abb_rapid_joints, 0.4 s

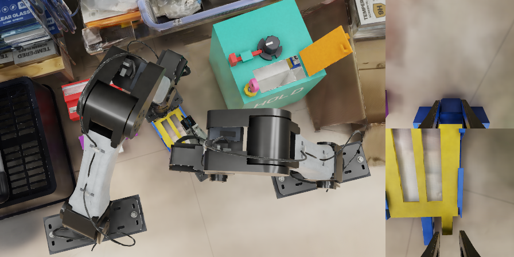R joints 72 124 33 6 8 52, 97 -28 37, 16 3 -99, 33 -94 3, 26. L joints -39 135 55 -8 -3 -58, 257 59 20, 7 2 -100, 33 -94 0, 28. Camera -8 36 1157, 16 -4 -99, -23 -97 0
T_ROB_R: MoveAbsJ [72.2,123.8,32.8,5.6,8.3,52.3], vmax, fine, tool0;
T_ROB_R: g_MoveTo 25.7;
T_ROB_L: MoveAbsJ [-38.5,134.8,55.5,-8.4,-3.2,-57.8], vmax, fine, tool0;
T_ROB_L: g_MoveTo 27.6;

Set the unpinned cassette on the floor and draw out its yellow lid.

T_ROB_R: MoveAbsJ [72.8,127.2,33.0,10.3,9.7,53.5], vmax, fine, tool0;
T_ROB_R: g_MoveTo 24.9;
T_ROB_L: g_MoveTo 0.0;
